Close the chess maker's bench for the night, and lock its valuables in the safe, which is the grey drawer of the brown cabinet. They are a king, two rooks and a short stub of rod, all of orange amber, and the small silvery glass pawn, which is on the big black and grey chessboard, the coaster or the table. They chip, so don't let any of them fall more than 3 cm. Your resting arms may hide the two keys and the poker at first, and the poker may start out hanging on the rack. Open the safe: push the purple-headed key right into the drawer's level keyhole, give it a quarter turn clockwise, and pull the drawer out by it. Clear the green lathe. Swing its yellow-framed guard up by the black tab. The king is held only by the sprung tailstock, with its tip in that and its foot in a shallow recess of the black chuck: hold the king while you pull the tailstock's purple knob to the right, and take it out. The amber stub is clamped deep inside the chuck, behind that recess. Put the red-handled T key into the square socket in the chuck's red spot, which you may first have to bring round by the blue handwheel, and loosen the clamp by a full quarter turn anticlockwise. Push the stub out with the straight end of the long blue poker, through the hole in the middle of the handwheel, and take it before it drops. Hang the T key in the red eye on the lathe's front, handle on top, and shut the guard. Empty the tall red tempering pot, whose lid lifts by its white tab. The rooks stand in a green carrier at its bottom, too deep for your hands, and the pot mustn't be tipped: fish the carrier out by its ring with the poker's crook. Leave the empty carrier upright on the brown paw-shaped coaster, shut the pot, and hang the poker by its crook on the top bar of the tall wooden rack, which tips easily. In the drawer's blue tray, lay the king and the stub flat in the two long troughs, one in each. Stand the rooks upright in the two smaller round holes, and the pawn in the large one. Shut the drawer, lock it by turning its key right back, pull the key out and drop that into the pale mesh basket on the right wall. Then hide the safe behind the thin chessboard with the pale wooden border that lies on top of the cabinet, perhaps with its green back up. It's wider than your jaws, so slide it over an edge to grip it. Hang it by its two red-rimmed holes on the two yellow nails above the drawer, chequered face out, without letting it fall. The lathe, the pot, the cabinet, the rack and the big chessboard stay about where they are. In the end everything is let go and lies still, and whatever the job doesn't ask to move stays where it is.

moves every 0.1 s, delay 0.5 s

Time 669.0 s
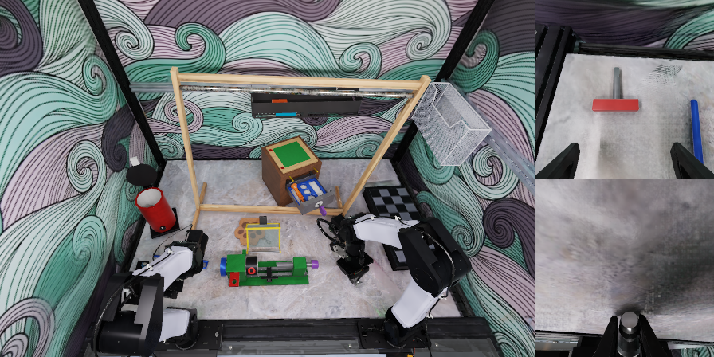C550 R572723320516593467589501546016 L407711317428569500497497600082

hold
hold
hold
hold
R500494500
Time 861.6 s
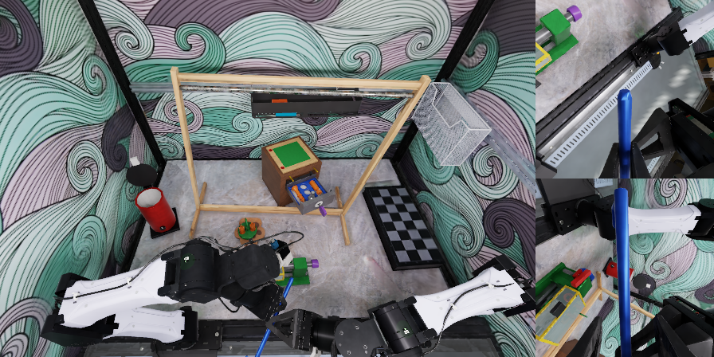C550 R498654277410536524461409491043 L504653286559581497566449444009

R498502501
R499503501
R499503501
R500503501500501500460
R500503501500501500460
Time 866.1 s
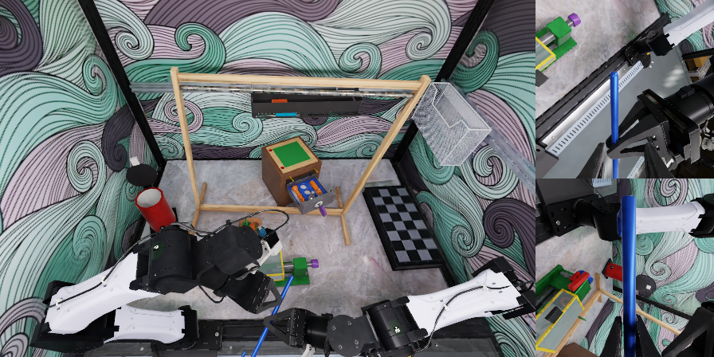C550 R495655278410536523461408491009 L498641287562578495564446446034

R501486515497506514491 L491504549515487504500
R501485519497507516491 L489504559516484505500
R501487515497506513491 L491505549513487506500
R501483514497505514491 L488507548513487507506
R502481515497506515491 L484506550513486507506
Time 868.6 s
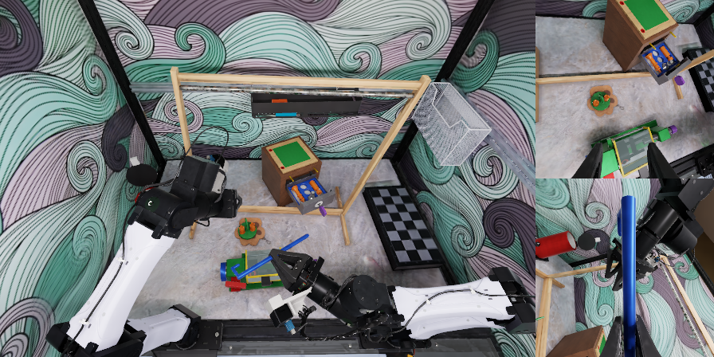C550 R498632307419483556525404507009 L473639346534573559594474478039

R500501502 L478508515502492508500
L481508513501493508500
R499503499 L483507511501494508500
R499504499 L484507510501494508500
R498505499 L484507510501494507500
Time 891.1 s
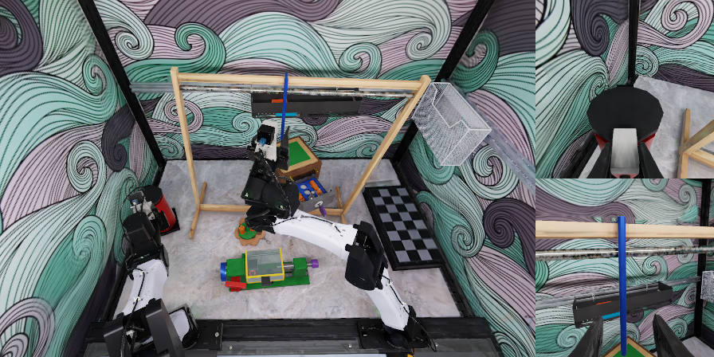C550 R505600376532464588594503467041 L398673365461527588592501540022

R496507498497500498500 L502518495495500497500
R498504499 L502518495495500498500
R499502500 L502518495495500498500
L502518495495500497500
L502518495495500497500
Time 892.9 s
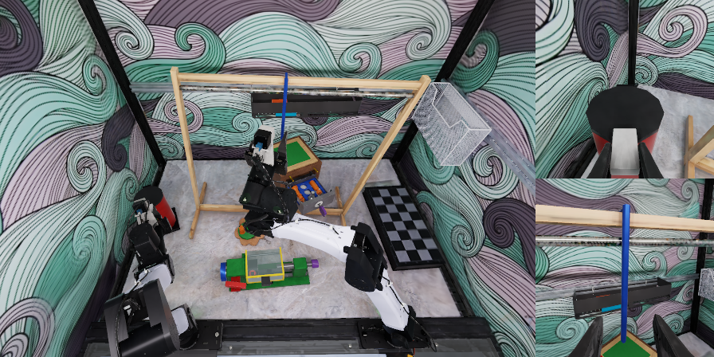C550 R504603375531467589594500467041 L397677365460513591592502540022

L502512496496500498500
L502512496496500498500
L502512496497500498500
L502512496497500498500
L502511496497500498500
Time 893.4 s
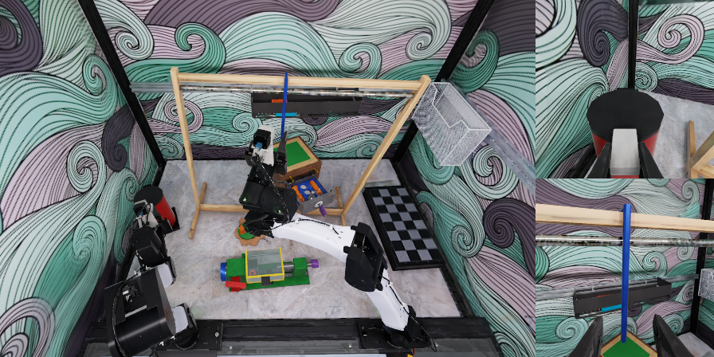C550 R504603375531467589594500467041 L397677365460509591592502540022

L501510497497500498500
L501510497497500498500
L501510497497500498500
L501510497497500498500
L501510497497500498500
L501510497497500498500
L501510497497500498500
L502511497496500498500
L501511497496500498500
L501510497497500498500
R502505499497498494500 L501506498
R503509497493495487500 L500501500498500499500
R504512496490493482500 L500501500498500499516
R505507495490492482500 L500502499498500499516
R502508496490491481500 L500497500501500500510
R498516498488490479500 L498481503506500503500
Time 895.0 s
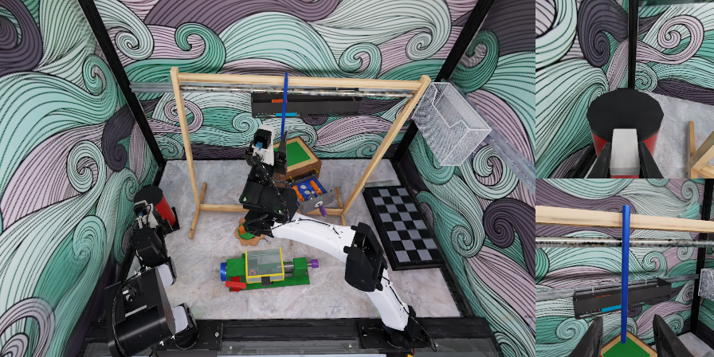C550 R504603375531467589594499467041 L397677365460508591592502540022

R496522499487490477495 L497474505509500504500
R496524500486491477495 L497473505509500504500
R498524500487491477500 L497473505509500504500
R499525499486491477500 L497474505509500504500
R501526500487492478500 L504473491507500504500
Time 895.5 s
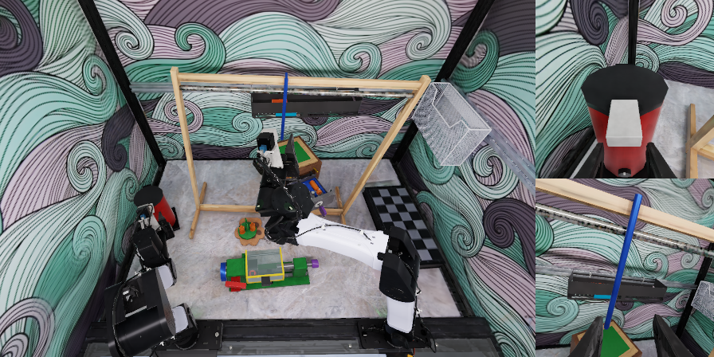C550 R507605372516474595593471476041 L398685363461520590592501540037

R502525500487492479500 L511475477505500503500
R502523501489494484500 L512485474
R503523501490495484500 L522514480493504501500
R504523501490496485500 L531541491484508501500
R506519501491497487500 L534548495482510502500
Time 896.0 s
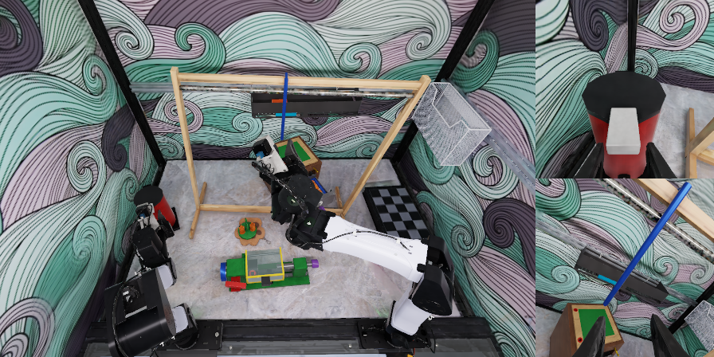C550 R507610370499488599582443493037 L398680364461514591592501539037

R508518501492497487500 L536544499483511505500
R509516502492497488500 L535540502485511507500
R510514502493497489500 L535540504486511508500
R510517502493497488500 L534541504486511509500
R509519502493497488500 L532536505488510510500
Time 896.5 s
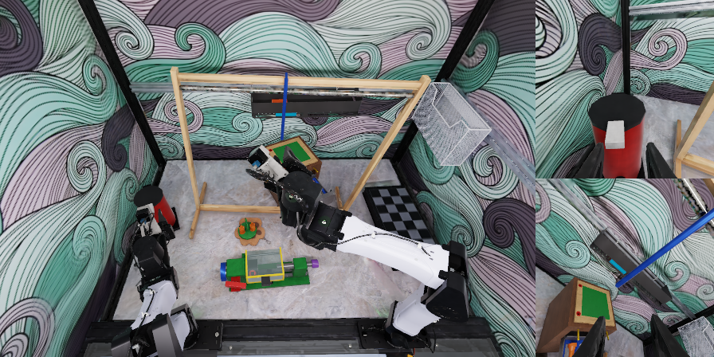C550 R507617369490501599568427507037 L406673358465506593594505535037

R509520502493497488500 L531530505490510510500
R509528504493497487500 L532528505491510510500
R509534505493497486500 L532528504491511511500
R509537506494497486500 L530527504491510511500
R508542506493497485500 L528525504491510510500
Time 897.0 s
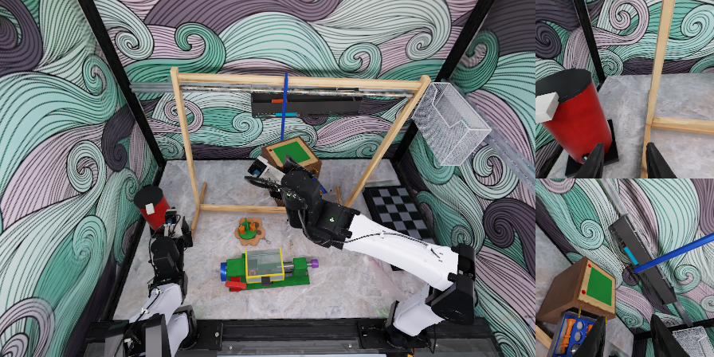C550 R508625368485515598552417520037 L421685360482518597598516515037

R508544507494497485500 L526520505492511509500
R508544507494497486500 L525516507493511509500
R508547508494497486500 L523514506492513508500
R506548509494497486500 L523516503491514507500
R506548510494498486500 L522518501489515506500
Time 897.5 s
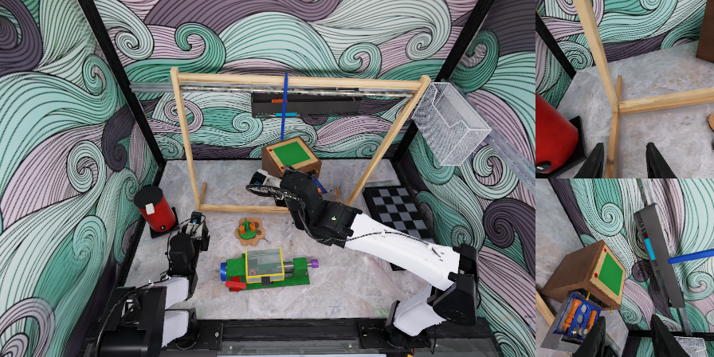C550 R510636369483528594534412532037 L436695363497529596596527495037

R504552510494497485500 L522521498486517506500
R505556510493497483500 L522522496485518506500
R505555510493497484500 L521522494485518505500
R505554511493497484500 L519521492484518504500
R506554510494497484500 L516521491483518504500
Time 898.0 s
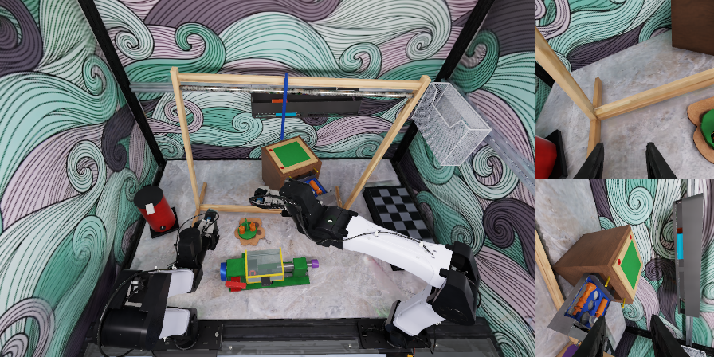C550 R513653370484541590514411543037 L445698367509536593591534478037

R507554510494497484500 L514519491484517503500
R507555509494497484500 L514519489483518503500
R507553510494497484500 L514520487483518503500
R506551510494497485500 L513520487482518502500
R507552510494497485500 L513520486482518502500
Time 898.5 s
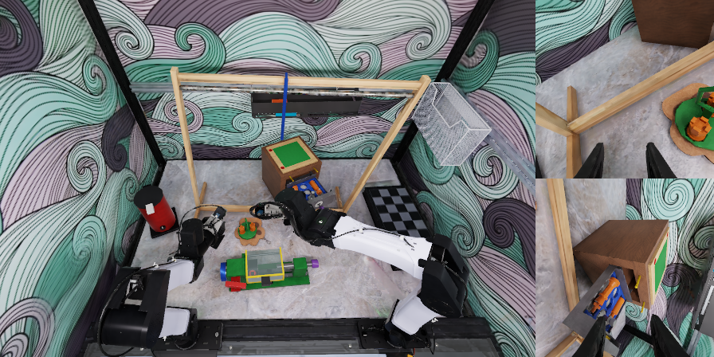C550 R514669371488551585495414551037 L452700369524546586584535458037

R508554510494497485500 L513520485482518502500
R508553510495497485500 L514520484482518502500
R509550509495497485500 L513519483483517501500
R508545508496498487500 L511518483484516501500
R508538508496498489500 L509516482485514501500
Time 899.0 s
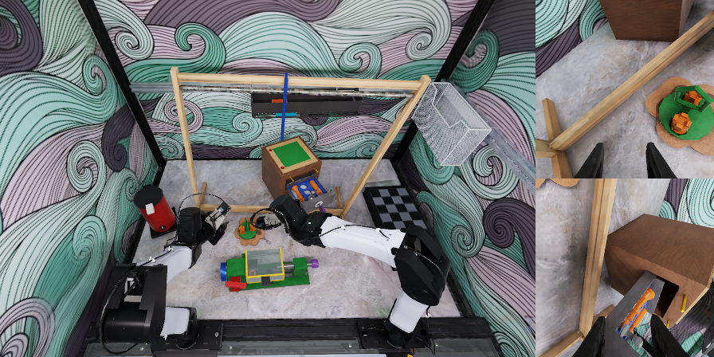C550 R515689373495563578473424560037 L456700370539557572571531437037

R507531509498499491500 L508515483486512500500
R506525509499499493500 L507514484487510500500
R504518509500500495500 L506514484489508500500
R503512509501501497500 L508513485487511500500
R502507509 L510512485485514500500
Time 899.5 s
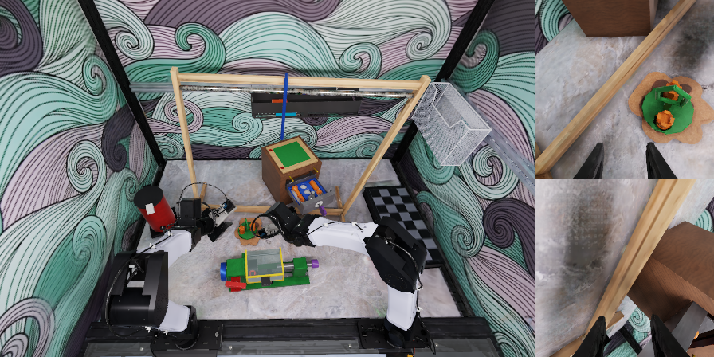C550 R517705374503569572458435564037 L460702370548565558559525423037

R503506508 L511511486484515500500
R504506508 L512511482483517500500
R505507507 L514513478482518500500
R505507507 L514513477481518500500
R504506506 L512512476484514499500
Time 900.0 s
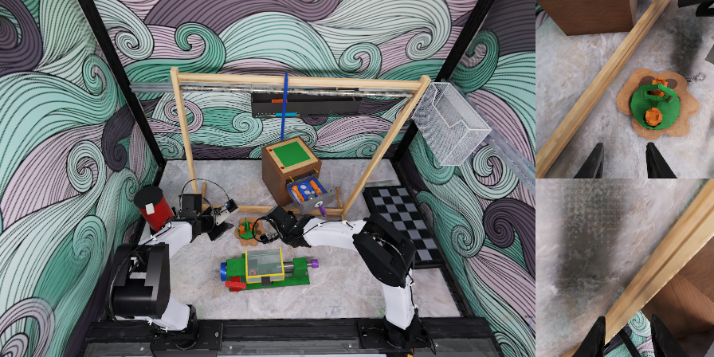C550 R518711374506572570452441565037 L462703369553570548550520416037

R503502504 L509511475486509498500
R501499503 L508510475489506498500
R501498502 L507509479490504498500
R502499501 L507508482491504498500
L507508483492503498500
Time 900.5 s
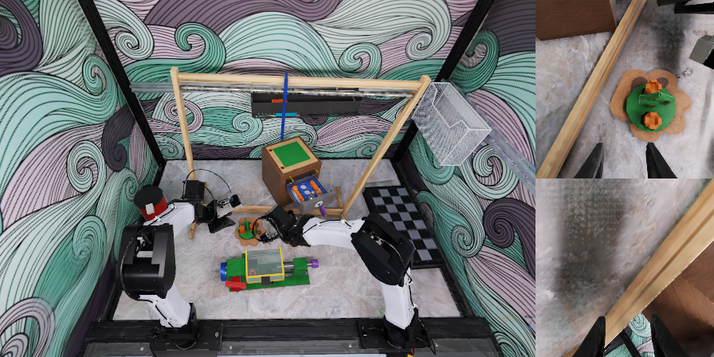C550 R518713375507572569452441565037 L464703371557576531535512407037

L506507486493503498500
L503505490494501498500
L501504493496501499500
L500502496
hold
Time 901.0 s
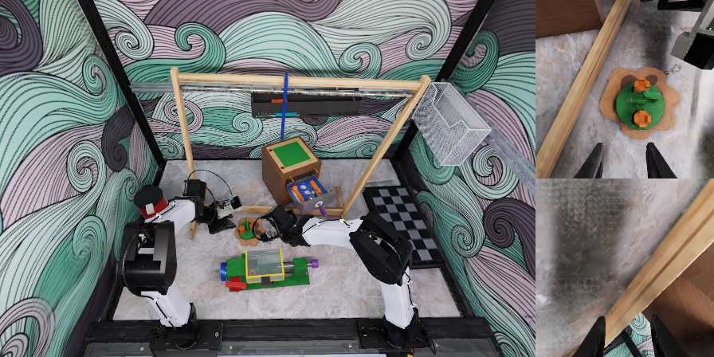C550 R518713377507570571453440565037 L465704369558577525530508405037

hold
hold
hold
L505506503
L509510504
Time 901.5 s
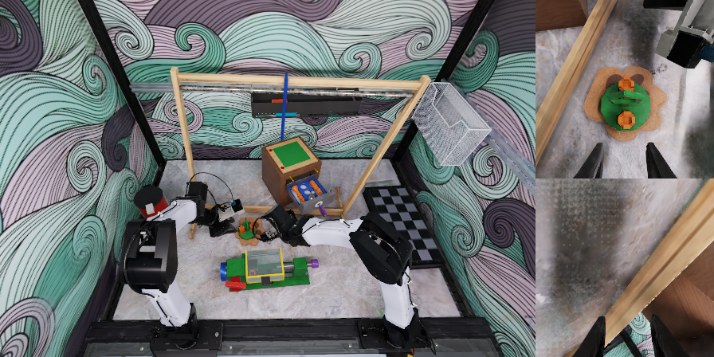C550 R519713377508570571453440565037 L466706365560578519528501404037

L511513505501499500500
L510514504
L508513504
L506511504
L505510504
L504510504
L503511503
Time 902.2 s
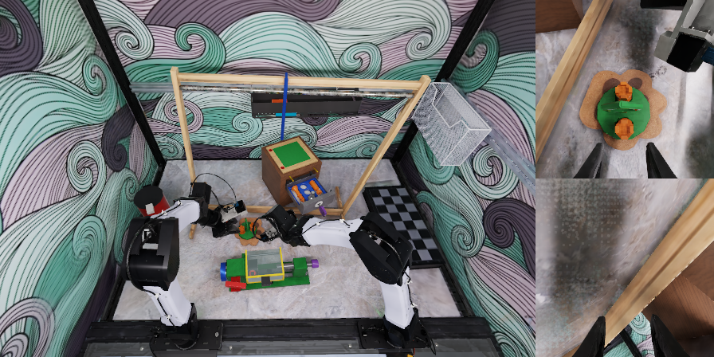C550 R519713377508570571453440565037 L469709365561577518526501404037

L502511502
L500509502
L499506502
L498505502
L498505501
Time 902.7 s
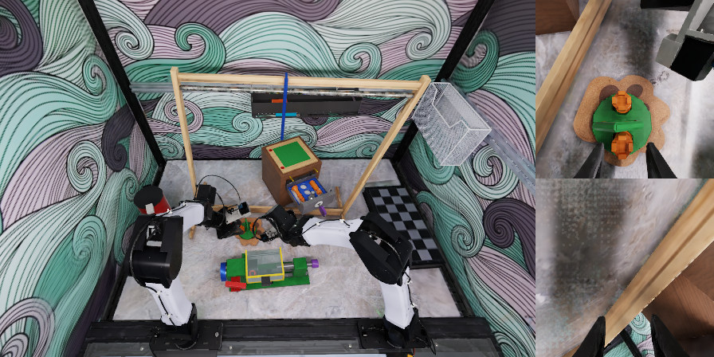C550 R519713377508570571453440565037 L472711366562576518527502404037

L498505501
L498505501
L498505500500498502495
L498504500500499501495
L498502500500499501492
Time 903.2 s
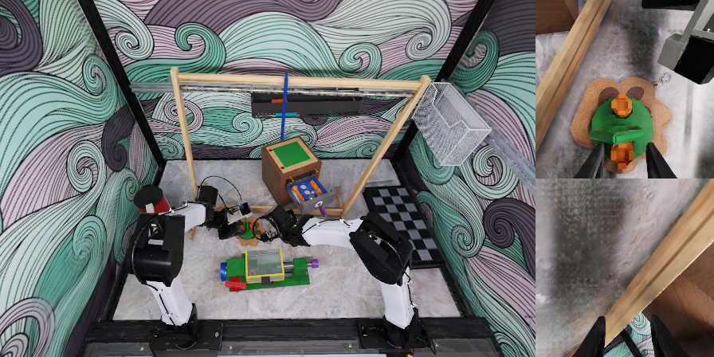C550 R519713377508570571453440565037 L473712366562576519527502404037

L499500501500500500492
L499500501500500500492
L500499501500500500492
L500499501500500500492
L500499501500500500492
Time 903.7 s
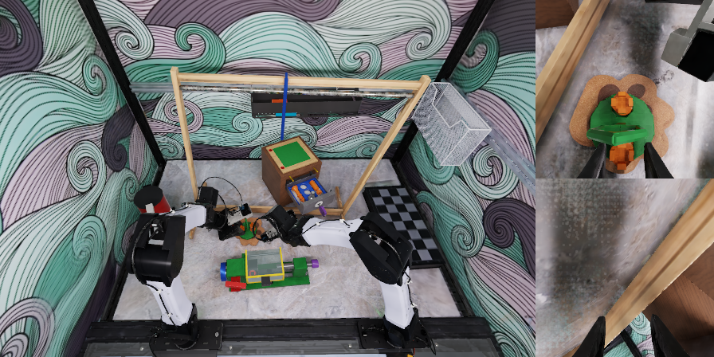C550 R519713377508570571453440565037 L473714366561577519528502404032

L500499501500500499492
L500499500500500499492
L501499500500500499495
L501499500500501499506
hold
